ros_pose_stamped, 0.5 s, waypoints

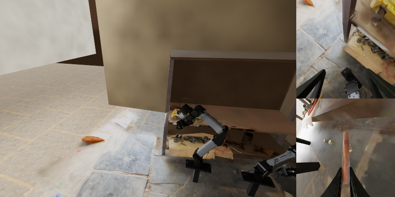R 203 -456 93, 28 73 -63, 51 -67 -54, 18. L 90 393 496, 32 39 -86, 76 -65 -2, 92. Camera -971 384 1232, 87 25 -42, 28 -96 0
right_pose: {position: {x: 0.2028, y: -0.4559, z: 0.0928}, orientation: {x: -0.881, y: -0.194, z: -0.237, w: 0.360}}
right_gripper: {position: 0.0180}
left_pose: {position: {x: 0.0901, y: 0.3930, z: 0.4963}, orientation: {x: -0.877, y: -0.402, z: -0.234, w: 0.117}}
left_gripper: {position: 0.0922}

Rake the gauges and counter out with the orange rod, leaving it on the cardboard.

right_pose: {position: {x: 0.1986, y: -0.4492, z: 0.0901}, orientation: {x: -0.878, y: -0.196, z: -0.230, w: 0.371}}
right_gripper: {position: 0.0000}
left_pose: {position: {x: 0.0902, y: 0.3931, z: 0.4965}, orientation: {x: -0.877, y: -0.402, z: -0.234, w: 0.118}}
